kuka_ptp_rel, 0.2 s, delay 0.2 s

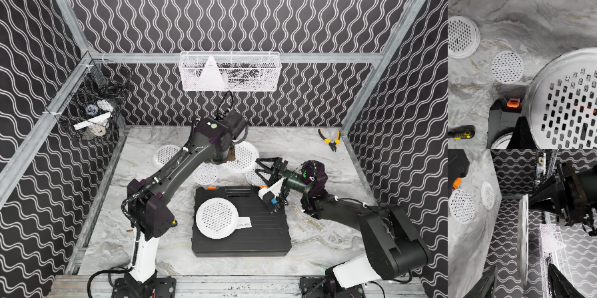R joints 17 87 35 49 -44 -93, 346 -77 212, 48 88 -4, 1 4 100, 58. L joints -38 116 123 -79 -17 -40, 380 67 224, 42 4 -91, 8 -100 -1, 2. Camera -123 48 879, 64 0 -77, 0 -100 0

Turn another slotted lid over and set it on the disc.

R: PTP_REL {A1 -0.19, A2 -0.16, A3 0.01, A4 -0.38, A5 -0.13, A6 0.01}
R: GRIP(12.2)
L: GRIP(0.0)
